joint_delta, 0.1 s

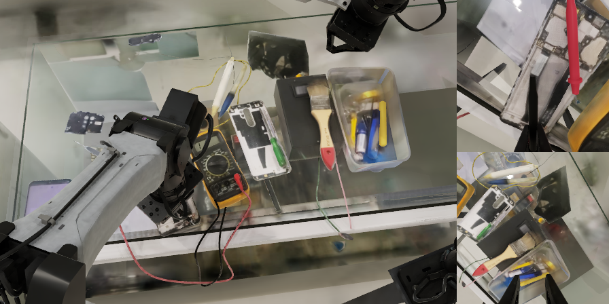R joints 11 101 100 -73 -4 -30, 375 -224 213, 26 13 -96, 65 -76 7, 28. L joints -39 107 73 -55 -4 -67, 272 103 53, 6 4 -100, 46 -89 -1, 9. Camera 20 93 740, 40 -15 -90, -35 -94 0

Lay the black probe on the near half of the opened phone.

R500500500500500500499 L499501506495498501494
